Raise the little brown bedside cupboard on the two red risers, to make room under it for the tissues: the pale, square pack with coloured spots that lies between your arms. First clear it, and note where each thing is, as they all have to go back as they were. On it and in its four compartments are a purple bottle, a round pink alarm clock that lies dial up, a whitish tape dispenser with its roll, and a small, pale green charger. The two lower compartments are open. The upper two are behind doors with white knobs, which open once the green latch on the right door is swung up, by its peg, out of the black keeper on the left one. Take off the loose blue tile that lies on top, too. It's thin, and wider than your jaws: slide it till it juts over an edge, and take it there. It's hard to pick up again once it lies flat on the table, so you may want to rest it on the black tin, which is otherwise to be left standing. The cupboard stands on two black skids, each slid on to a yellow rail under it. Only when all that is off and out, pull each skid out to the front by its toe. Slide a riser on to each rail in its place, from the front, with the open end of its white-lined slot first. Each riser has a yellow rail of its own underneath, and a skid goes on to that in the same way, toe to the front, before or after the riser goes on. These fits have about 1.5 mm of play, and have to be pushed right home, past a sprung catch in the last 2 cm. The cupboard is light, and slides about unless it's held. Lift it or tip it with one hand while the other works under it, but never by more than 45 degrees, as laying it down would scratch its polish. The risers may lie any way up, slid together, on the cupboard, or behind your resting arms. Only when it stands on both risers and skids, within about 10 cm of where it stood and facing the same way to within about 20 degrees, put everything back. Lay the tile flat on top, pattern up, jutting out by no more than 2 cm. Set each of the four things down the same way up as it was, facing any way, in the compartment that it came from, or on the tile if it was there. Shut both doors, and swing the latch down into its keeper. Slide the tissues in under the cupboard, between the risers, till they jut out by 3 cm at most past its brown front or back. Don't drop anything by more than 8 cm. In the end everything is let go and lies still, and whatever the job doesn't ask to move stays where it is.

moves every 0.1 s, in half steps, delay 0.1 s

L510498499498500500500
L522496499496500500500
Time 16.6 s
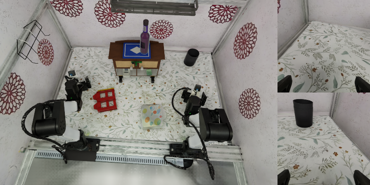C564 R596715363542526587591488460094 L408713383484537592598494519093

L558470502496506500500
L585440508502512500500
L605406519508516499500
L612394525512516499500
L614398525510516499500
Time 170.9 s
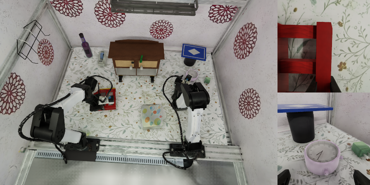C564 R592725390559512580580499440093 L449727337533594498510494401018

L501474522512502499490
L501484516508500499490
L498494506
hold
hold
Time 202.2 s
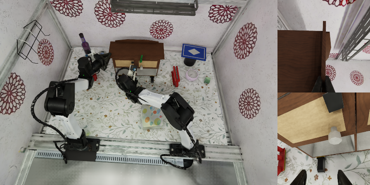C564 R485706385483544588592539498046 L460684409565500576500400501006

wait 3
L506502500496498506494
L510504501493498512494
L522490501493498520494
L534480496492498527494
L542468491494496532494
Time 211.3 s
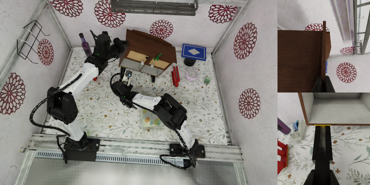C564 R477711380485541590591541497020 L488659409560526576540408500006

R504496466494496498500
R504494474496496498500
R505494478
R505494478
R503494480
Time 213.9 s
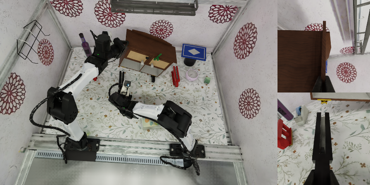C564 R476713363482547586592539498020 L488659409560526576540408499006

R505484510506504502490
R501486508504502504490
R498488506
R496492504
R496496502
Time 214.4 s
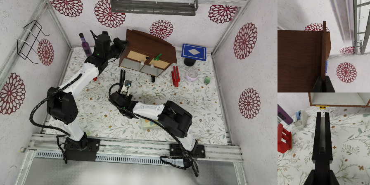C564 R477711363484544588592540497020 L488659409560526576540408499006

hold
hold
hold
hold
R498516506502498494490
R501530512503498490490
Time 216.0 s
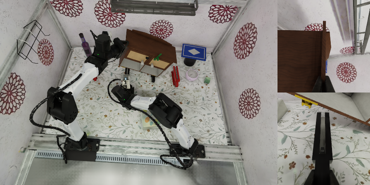C564 R484724380500545589600504498020 L488659409560526576540408499006

R510568499495502490490
R510564499495502492490
R510556499495502492490
R510554497495502492490
R512550497495502492490
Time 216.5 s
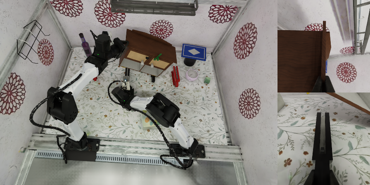C564 R484728381501545589600503498020 L488659409560526576540408499006

R512548497495502492490
R512546497495502492490
R514546495493502490490
R514548495493502490490
R514544495493502490490
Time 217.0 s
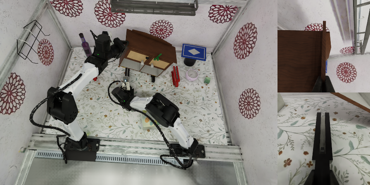C564 R484730381501545589600503498020 L488659409560526576540408499006

R512530497496502494528
R508512497498500496528
R506502498500500498519
R504504498
hold
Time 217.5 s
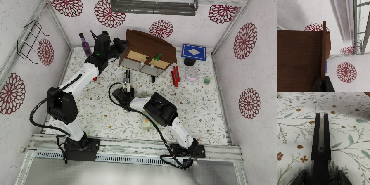C564 R485734380503546589600499497046 L488659409560526576540408499006

hold
hold
hold
hold
hold
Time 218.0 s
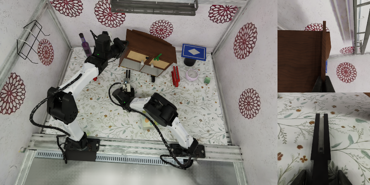C564 R486734380503546589600500497046 L488659409560526576540408499006

R503498490498500498500
R507494480496502498500
R511476455494502496500
R516458433494502494500
R523418426494500496500
R523384430
R543368451500496506500
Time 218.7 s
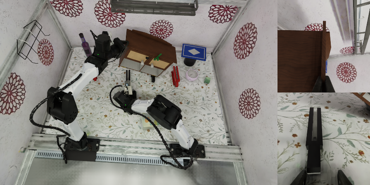C564 R490732373506550587600494497046 L488659409560526576540408499006

R562372466503496510500
R591408482505492510500
R608436499507490510500
R623460508507488508500
R619460512509484507500
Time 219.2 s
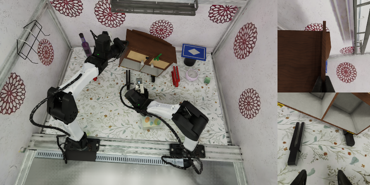C564 R506713366504549587600496498046 L488659409560526576540408499006

R611456511509480509500
R609452513511476511500
R607450513513476511500
R605450515515474511500
R598450524523476509500
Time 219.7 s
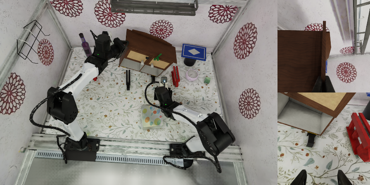C564 R543711367503550587600497498046 L488659409560526576540408499006

R592452532529476508500
R571486545528480504500
R556514554530482502500
R529550548518486501500
R514566535508488501500
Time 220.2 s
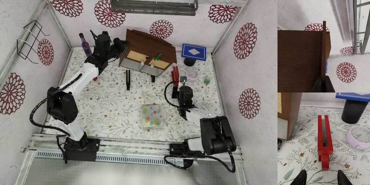C564 R569717372504546589600498497046 L488659409560526576540408499006

R498518528512490503500
R490476529518490505500
R484454525520490505500
R483460521518492505500
R485466519514494503500
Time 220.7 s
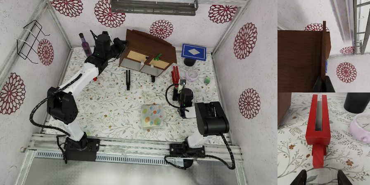C564 R571726373502548588600497500046 L488659409560526576540408499006

R487468517514494503500
R489474513510494503500
R491478511508496503500
R493484509506498502500
R497488508
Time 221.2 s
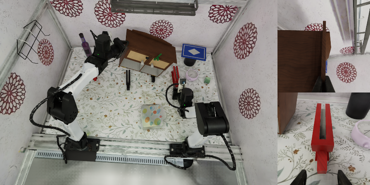C564 R570724375499544590600499502046 L488659409560526576540408499006

R500490506
R500494502
hold
hold
hold
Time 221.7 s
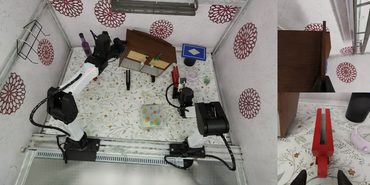C564 R570722376499542591600499502046 L488659409560526576540408499006

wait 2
R499506508
R499508518502498500500
R498522536
R499542546
R501548540496500500500
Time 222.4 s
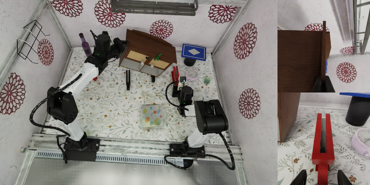C564 R569722380499540592600499502046 L488659409560526576540408499006

R500540530496500500500
R499522516
R501516508
R502516502
R504516500
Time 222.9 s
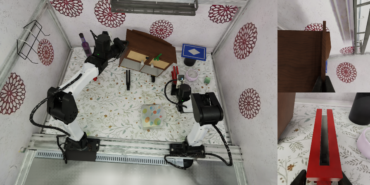C564 R569726384499541591600499502046 L488659409560526576540408499006

R502518500496500500460
R502518500496500500460
R502516498496500500481
R500514496496500500494
R500514494496500500494
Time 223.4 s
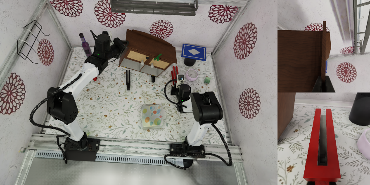C564 R569726385498540592600499502014 L488659409560526576540408499006

R500514494494500500494
R501514492492500499490
R501514488488500499490
R501498488488500499490
R501482488488500499490
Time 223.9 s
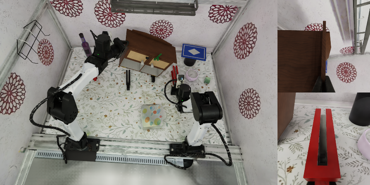C564 R569726385498540591600499502014 L488659409560526576540408499006

R501468490494500498490
R500456496500500500490
R500460502
R500464506506500500490
R501466508508500499490
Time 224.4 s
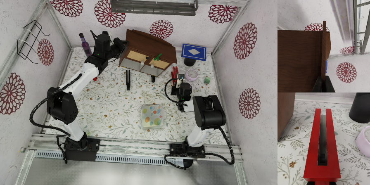C564 R569725383499546589600499502014 L488659409560526576540408499006

R501466508510500499490
R501466508510500499490
R501466508510500501490
R501466508510500501490
R501468510510500501490
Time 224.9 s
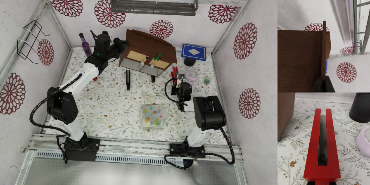C564 R569725383498546589600499502014 L488659409560526576540408499006

R501472510510500499490
R501480510508500499490
R501486508
R500488506
R500490506
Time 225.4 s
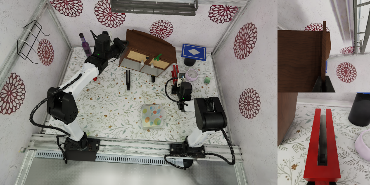C564 R569722384498544590600499503014 L488659409560526576540408499006

R500492504
R500494502
hold
hold
hold
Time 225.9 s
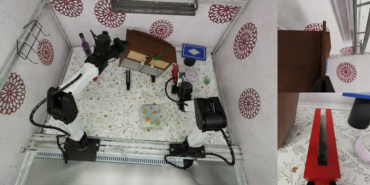C564 R569721384498542591600499503014 L488659409560526576540408499006

hold
R505502486494498500490
R510502473488494501490
R533480446482492503490
R551468420478490505490
R568454403476492508490
R572454399477492510490
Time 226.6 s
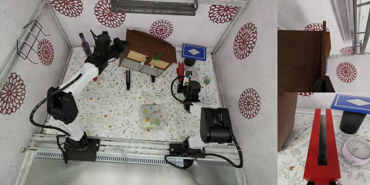C564 R577709379498540592600500502014 L488659409560526576540408499006

R550466407477496512490
R527474420477498512490
R476484441481504519490
R441490456488512525490
R397506465490516529490
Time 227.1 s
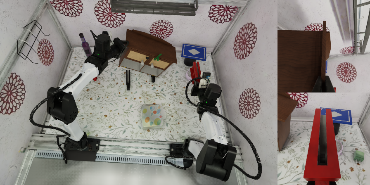C564 R588691366501539592600503498014 L488659409560526576540408499006

R376516470490518531490
R368532469488520531490
R374540470486522531490
R378540470488524529490
R378536474490524527490
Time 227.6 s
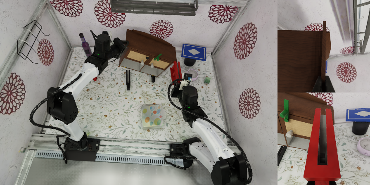C564 R554687360490536593598520503014 L488659409560526576540408499006

R374528478492524525490
R371508482496522526490
R367496491500520526490
R365498495502518526490
R368522509503516520490
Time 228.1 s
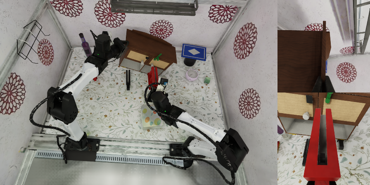C564 R521690355483539591594534503014 L488659409560526576540408499006

R371542518503512516490
R380568534503512510490
R383580544502510506490
R385588550502510504490
R385592550502508502490
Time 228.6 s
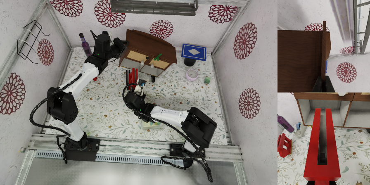C564 R493701360482538591591541502014 L488659409560526576540408499006

R397588545502508500490
R408584540500508498490
R446564532500508496490
R478550526500510496490
R505538516500510494490
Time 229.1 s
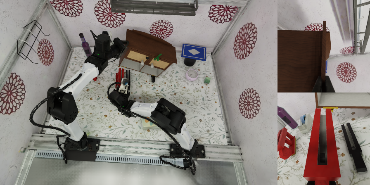C564 R472714370481537591590543502014 L488659409560526576540408499006

R515532513500512494490
R516532507497510492490
R518534505497510490490
R518536505497510490490
R518536503497508490490
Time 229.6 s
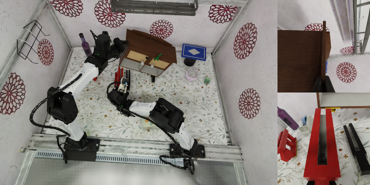C564 R471713371481536591589545501014 L488659409560526576540408499006

R516536503497508490490
R516536503497508490490
R516534501497508490490
R512524501497506492490
R508512499498504496490
R504504500
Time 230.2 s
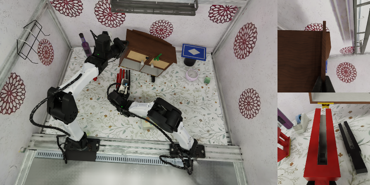C564 R473718371485537592591542498014 L488659409560526576540408499006

hold
hold
hold
R498500502
R498500506500502500490
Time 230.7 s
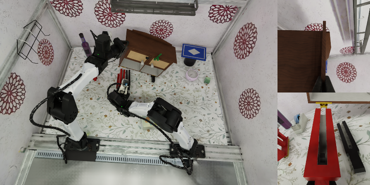C564 R473718371486537592591541497014 L488659409560526576540408499006

R499500510
R499504512500502502490
R501506514
R499506514500502502490
R497504510
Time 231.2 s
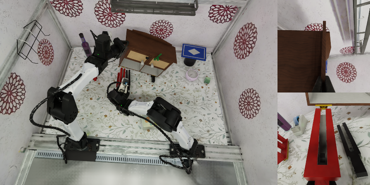C564 R473718374488537592591542495014 L488659409560526576540408499006

R496502506
R498502502
hold
hold
hold
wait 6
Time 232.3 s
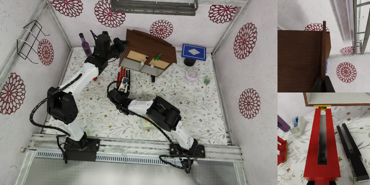C564 R473718375488537592591542495014 L488659409560526576540408499006

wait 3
R498498502
R498496504500502502490
R497496510
R497496514
R497496516502504502490
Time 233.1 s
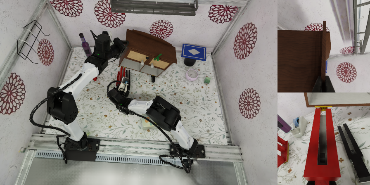C564 R473718376488536592590544495014 L488659409560526576540408499006

R499498516
R497498516
R497496516
R497496514502504502490
R497498510
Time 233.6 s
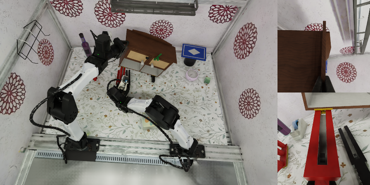C564 R472718379489536593589545494014 L488659409560526576540408499006

R499498508
R498498504
R498498504
R498498504
R498498504
R498498504
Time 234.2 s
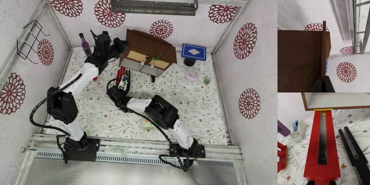C564 R472718379490535593589545493014 L488659409560526576540409499006

hold
hold
hold
hold
R500498504500498500507
R501498508
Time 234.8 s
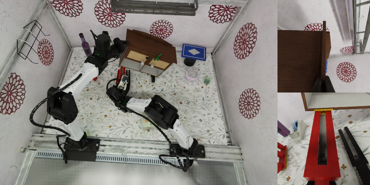C564 R472718380490535593589544493014 L488659409560526576540409499006

R501498518498494496500
R502500526496490494500
R506498538498490494500
R510498537498492494500
R508498530500494494500
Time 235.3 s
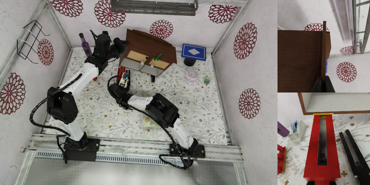C564 R473718384488537592590544494014 L488659409560526576540409499006

R505498520499496492500
R505500508501498492500
R502500500502498494500
R502498496502500494500
R502498496
